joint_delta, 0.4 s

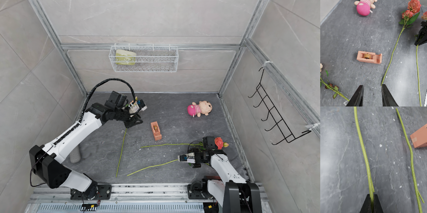R joints -2 59 19 -36 -42 -96, 164 -199 47, 22 66 -72, 95 4 32, 6. L joints -30 86 83 -51 22 27, 303 56 248, 28 -61 -74, -90 -43 1, 30. Camera -138 -49 895, 64 -1 -77, 0 -100 1

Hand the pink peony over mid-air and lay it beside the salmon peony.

R424547442516464382494 L500500500500500500501
